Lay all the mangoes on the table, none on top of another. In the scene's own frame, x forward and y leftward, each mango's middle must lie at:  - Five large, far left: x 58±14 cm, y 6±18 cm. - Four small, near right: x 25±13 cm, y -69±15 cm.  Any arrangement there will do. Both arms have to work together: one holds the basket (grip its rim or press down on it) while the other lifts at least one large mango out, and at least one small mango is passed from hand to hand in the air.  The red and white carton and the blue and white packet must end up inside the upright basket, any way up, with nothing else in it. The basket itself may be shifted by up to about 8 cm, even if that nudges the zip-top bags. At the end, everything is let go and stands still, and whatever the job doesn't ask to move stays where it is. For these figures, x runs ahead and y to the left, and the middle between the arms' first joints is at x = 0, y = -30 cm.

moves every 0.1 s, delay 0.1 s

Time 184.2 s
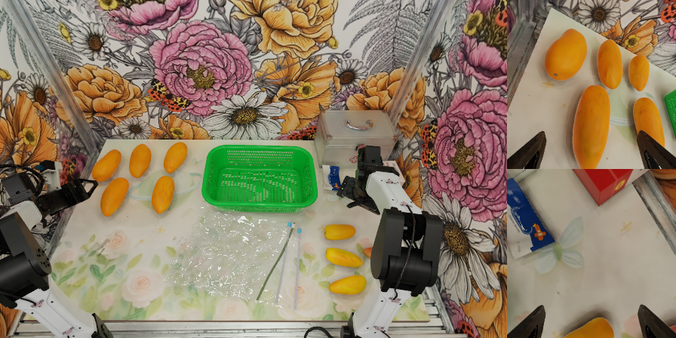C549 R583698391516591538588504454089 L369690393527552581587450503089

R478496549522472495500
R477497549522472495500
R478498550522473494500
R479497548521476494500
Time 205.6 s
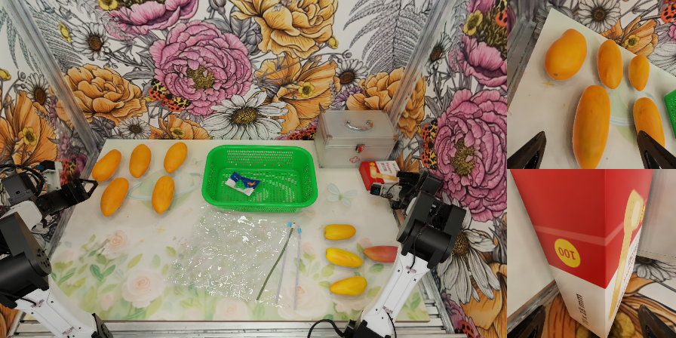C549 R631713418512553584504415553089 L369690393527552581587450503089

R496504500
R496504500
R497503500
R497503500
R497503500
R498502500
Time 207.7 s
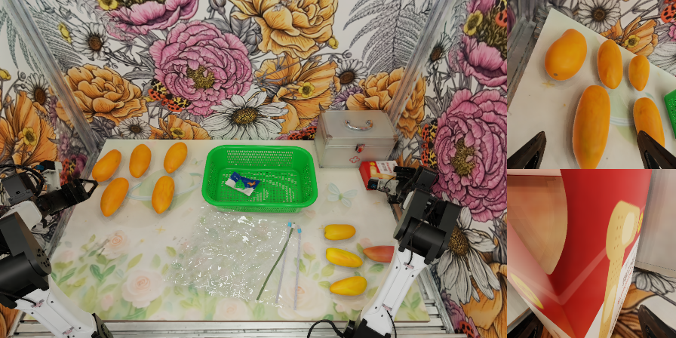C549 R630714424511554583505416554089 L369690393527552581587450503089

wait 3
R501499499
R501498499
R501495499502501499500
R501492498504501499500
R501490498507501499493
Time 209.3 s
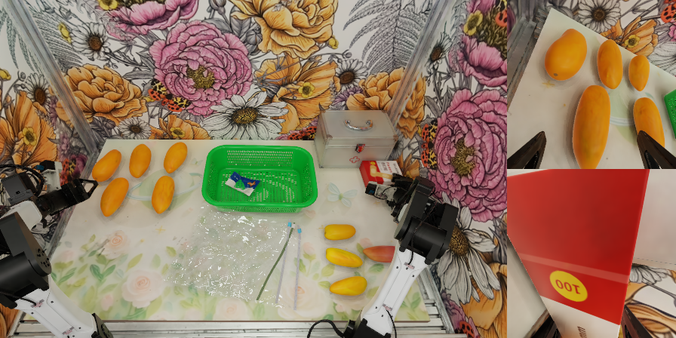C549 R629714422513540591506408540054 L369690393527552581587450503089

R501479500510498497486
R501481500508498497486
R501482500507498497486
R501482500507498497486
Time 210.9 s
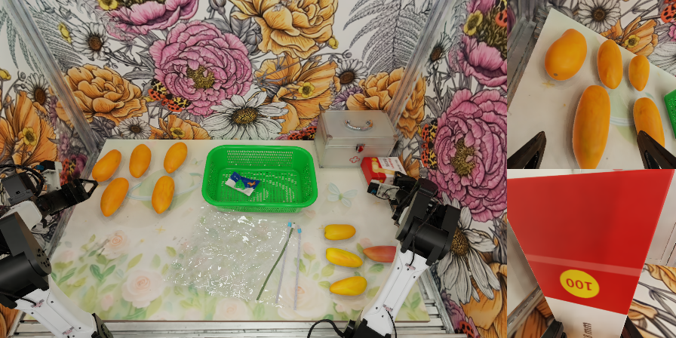C549 R630709422512531594503405531045 L369690393527552581587450503089

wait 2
R499498496
R498496491
R496492485
R496489481
R490483479498500503490
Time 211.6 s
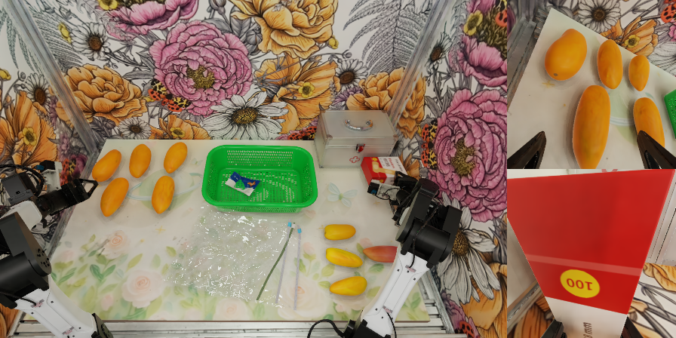C549 R629706419513531594503405531045 L369690393527552581587450503089

R484477479497500506490
R476477479495501512490
R472480479494502517490
R470489478491503522490
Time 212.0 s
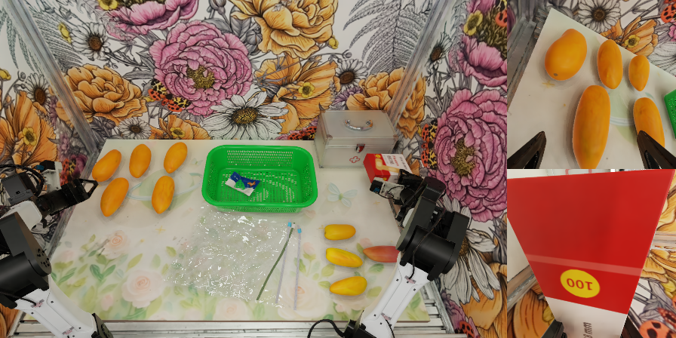C549 R625692411513530594509405529044 L369690393527552581587450503089

R466497479488504525490
R465502478486505528490
R465504477485507529490
R466505476484508530490
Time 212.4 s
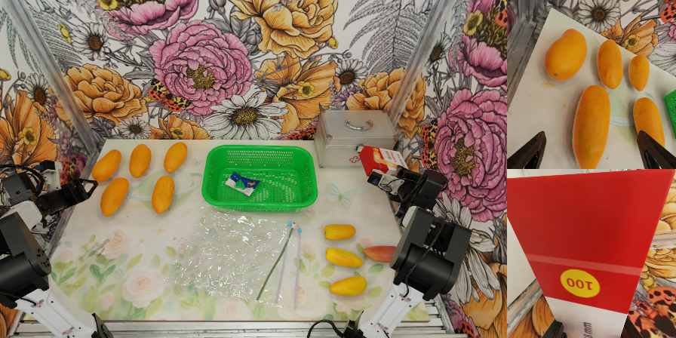C549 R616684406509536593527409533044 L369690393527552581587450503089

R466506476483509530490
R465507478483509530490
R464507479482510530490
R464506481482511529490
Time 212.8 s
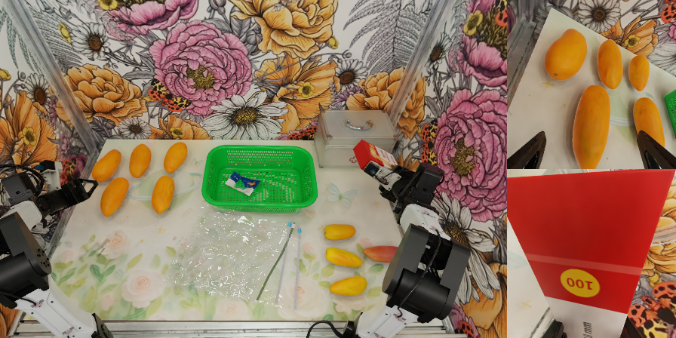C549 R605678400505546589550422537044 L369690393527552581587450503089

R464502484483511528490
R465496487484512527490
R465493489484513526490
R464493491484513526490
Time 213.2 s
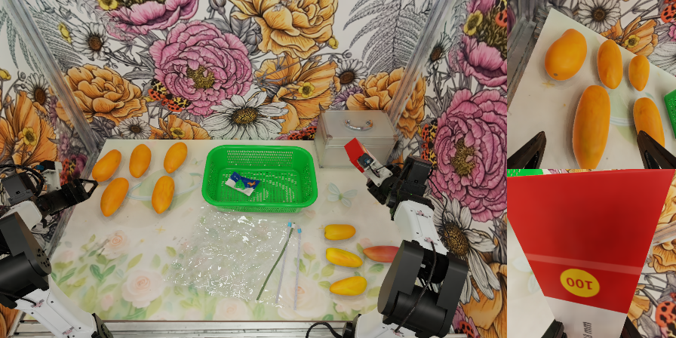C549 R592674395499557582571443540044 L369690393527552581587450503089

R463494492483513525490
R462496493482514525490
R462496493482514524490
R462496494482515523490
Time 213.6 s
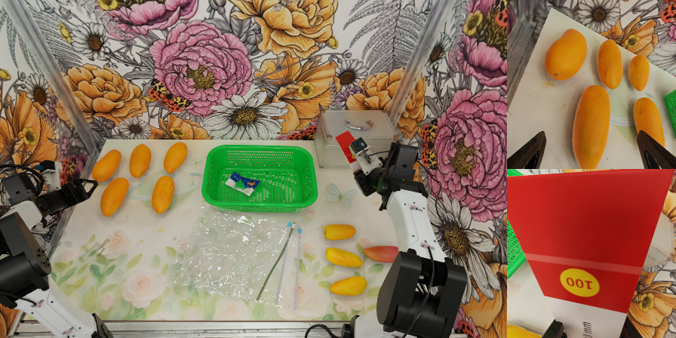C549 R579668394492564576586465538044 L369690393527552581587450503089

R463498496482515522490
R463500498481515521490
R463504501480515521490
R463510503478516520490
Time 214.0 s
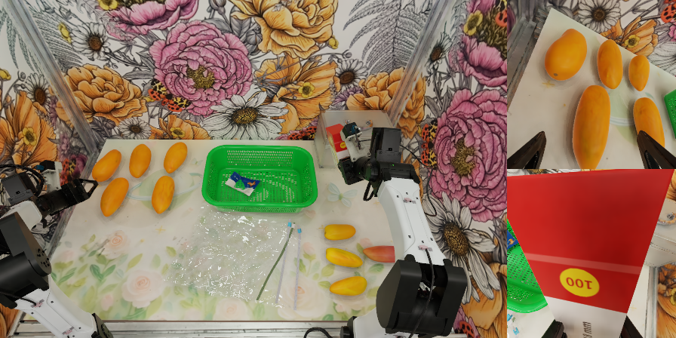C549 R564659394485570570595491529044 L369690393527552581587450503089

R463513503477516520490
R463515502476517519490
R465515502476518518490
R466518503476518517490
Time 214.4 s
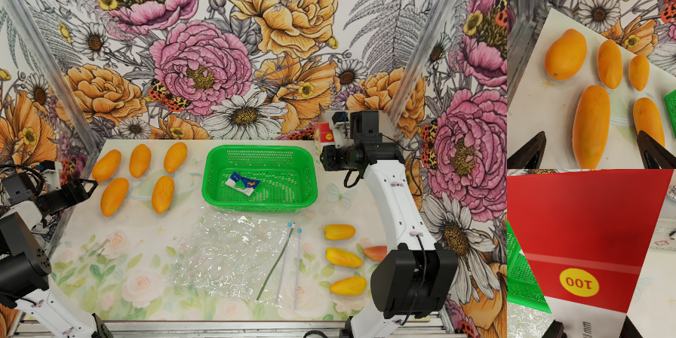C549 R550656396479576561598515516044 L369690393527552581587450503089

R467521503476518516490
R469525502475518515490
R469528502475519514490
R471531502475519513490
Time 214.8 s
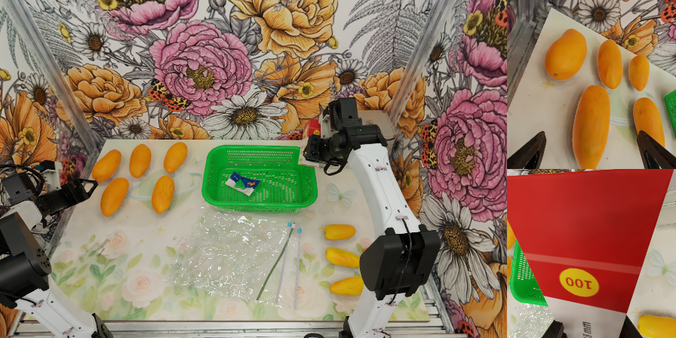C549 R539655398473581552594533497044 L369690393527552581587450503089

R472533502475519512490
R474537503475519511490
R475540503475519510490
R476545502474519509490
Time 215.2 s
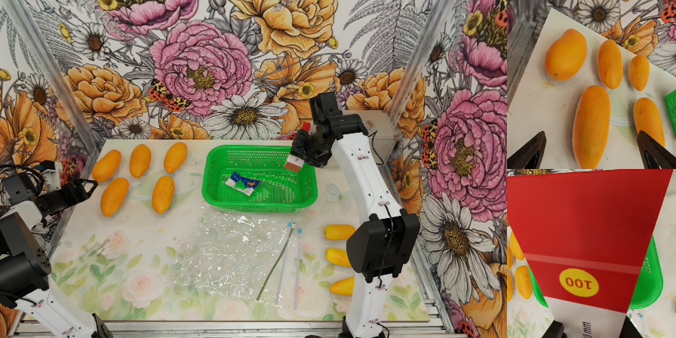C549 R530660400471586543586543473044 L369690393527552581587450503089

R476549502474519509490
R477552502474519508490
R477555501475519507490
R479557501476517506490
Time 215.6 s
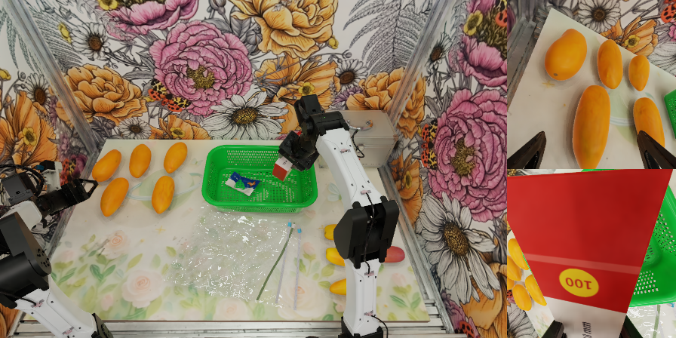C549 R523669402469589532574544449044 L369690393527552581587450503089

R480558500478515505490
R487546499483511502490
R490544499486508501490
R492542500488506500490
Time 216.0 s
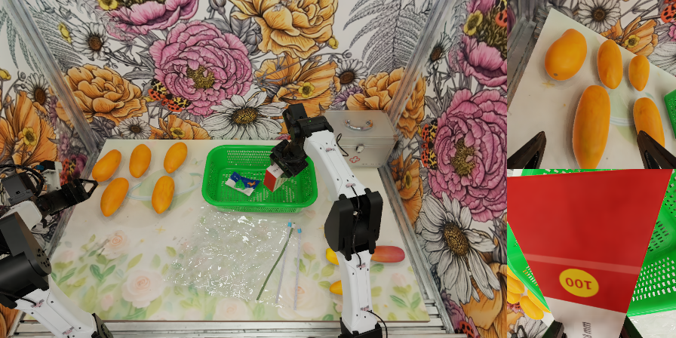C549 R518678403467591524564540435044 L369690393527552581587450503089

R492545500489504500490
R494546498489503499490
R495546497489501498490
R496542497490500498490
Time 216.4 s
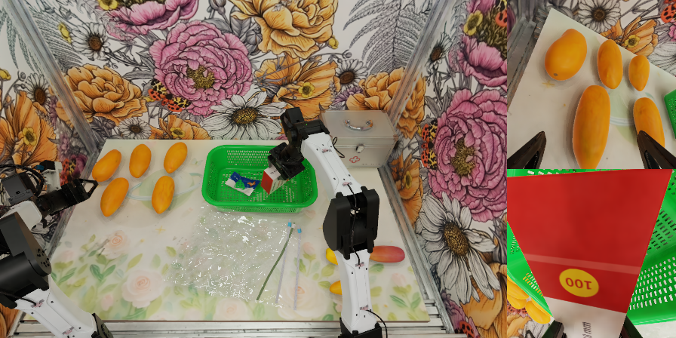C549 R517683404466591523559539429044 L369690393527552581587450503089

R496540497491499497490
R497540496491499497490
R498540495491499497490
R498540495491499497490
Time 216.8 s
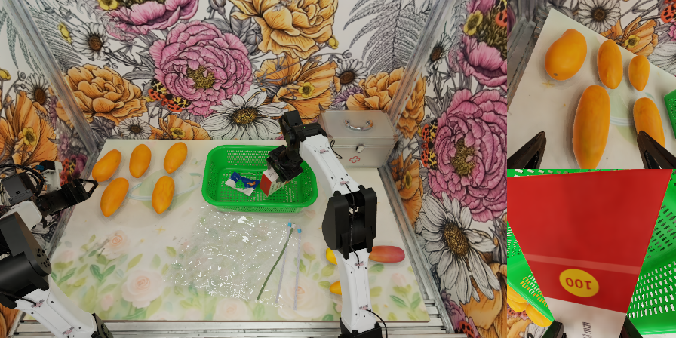C549 R516686404466591522557539428044 L369690393527552581587450503089

R498540494492498497490
R498538495492498497490
R498534494492498497490
R498529495493498497490
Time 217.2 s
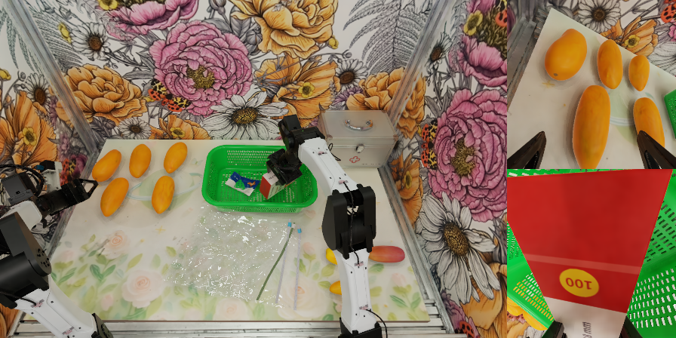C549 R516690404466591522557538427044 L369690393527552581587450503089

R499528494493498497490
R499529493492497496490
R499529492492497496490
R499528492492497496490
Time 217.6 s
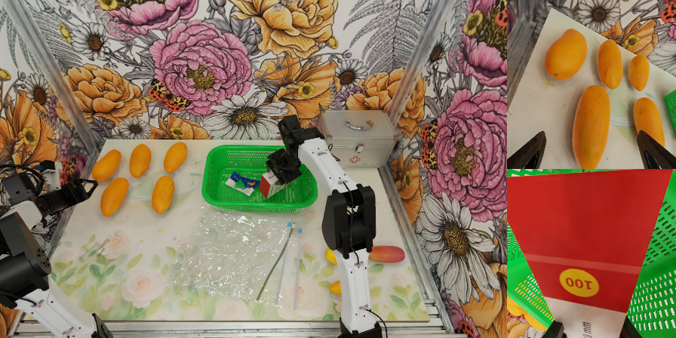C549 R516690405466591522557539427044 L369690393527552581587450503089

R500525493493498496490
R501518493494498497490
R502508495497498498490
R503501497
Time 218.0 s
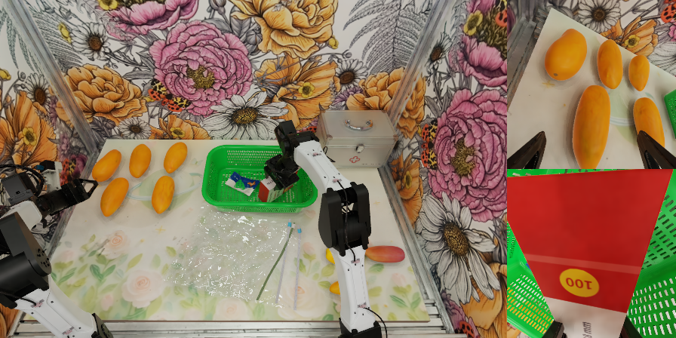C549 R515696404467593516559534426044 L369690393527552581587450503089

R502500497
R502500498
R502500499
hold
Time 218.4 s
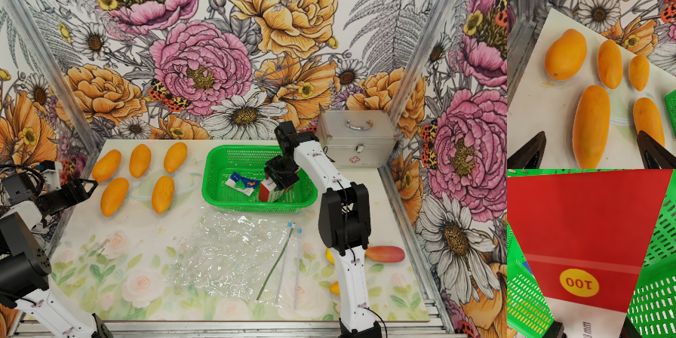C549 R515697403467593515560533427044 L369690393527552581587450503089

hold
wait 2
R501500500500501500537
R501499500500501500537
R500499500500501500524
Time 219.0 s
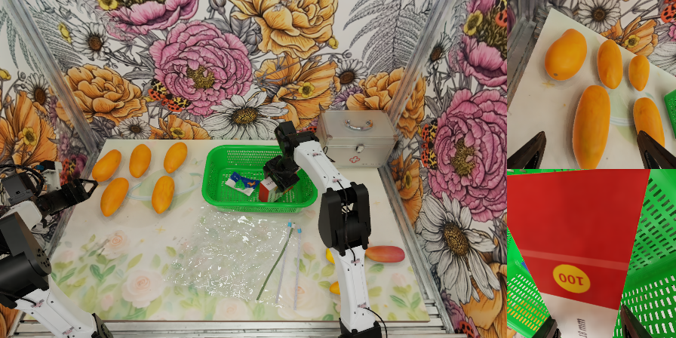C549 R515697403468594515560532427079 L369690393527552581587450503089

hold
R503480498
R507461495
R506450490
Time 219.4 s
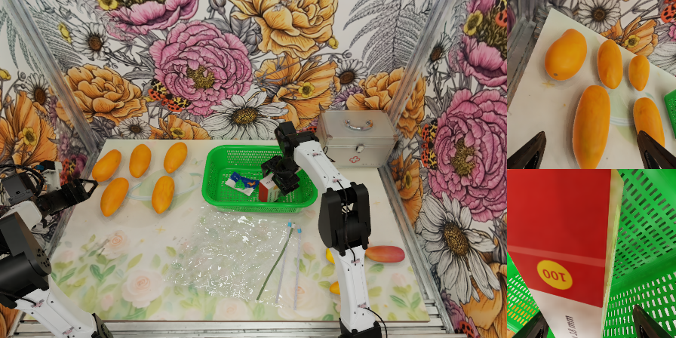C549 R516695402468594513560531426079 L369690393527552581587450503089

R504449485
R504467484
R503476488
R501480495
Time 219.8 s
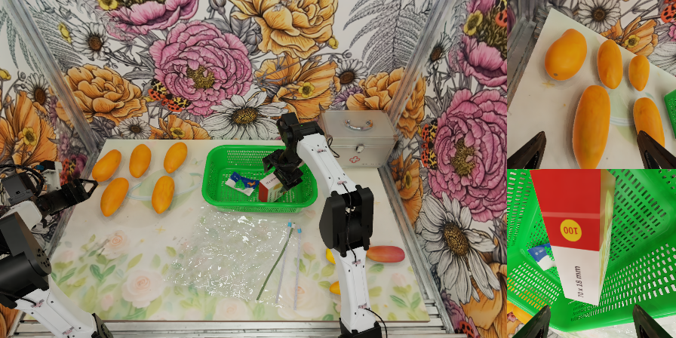C549 R517687398469594512560529426079 L369690393527552581587450503089

R500481499504500501500
R500480501504500502500
R500480501505500502500
R499482501505500502500
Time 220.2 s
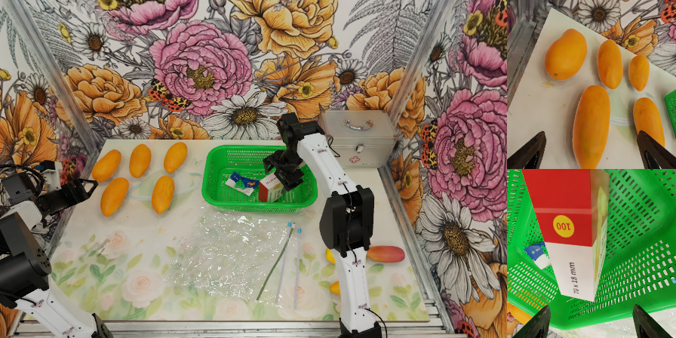C549 R517685398469594512560529426079 L369690393527552581587450503089

R499486501504500501500
R499494502
R499502502
R500506502
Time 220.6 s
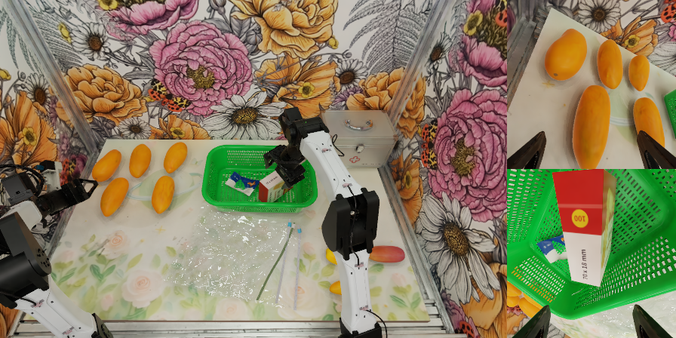C549 R517680398468593516560533427080 L369690393527552581587450503089

R500506502
R500506501
R499506501
R499505501
R500505501
R500505501
R500505501
R500505501
R500505501
R500505500
R500503500
hold
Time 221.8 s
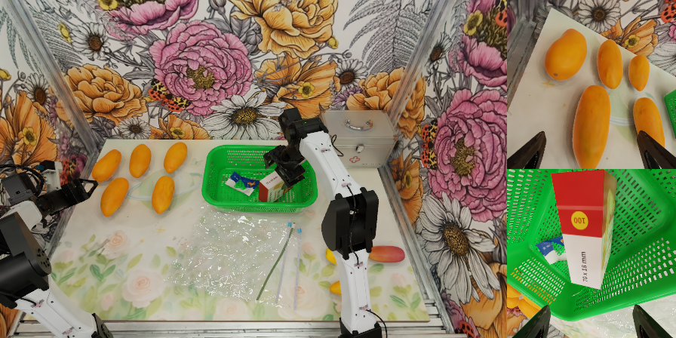C549 R517681398468593516560533427080 L369690393527552581587450503089

hold
hold
hold
hold
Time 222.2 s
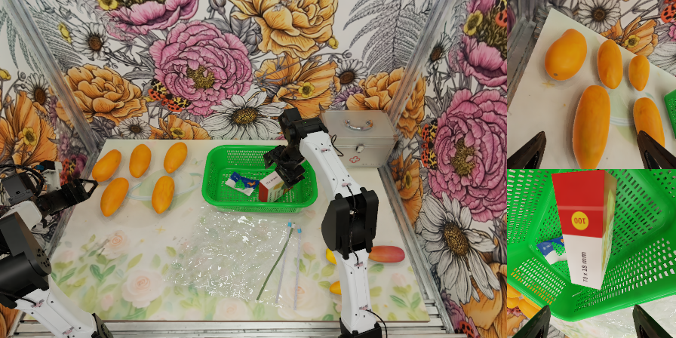C549 R517681398468593516560533427080 L369690393527552581587450503089

hold
hold
hold
hold
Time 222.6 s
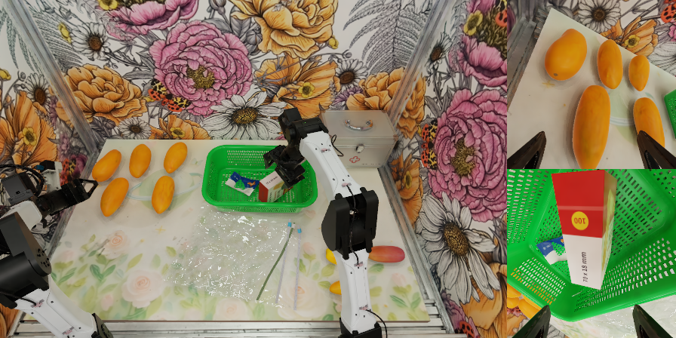C549 R517681398468593516560533427080 L369690393527552581587450503089

done
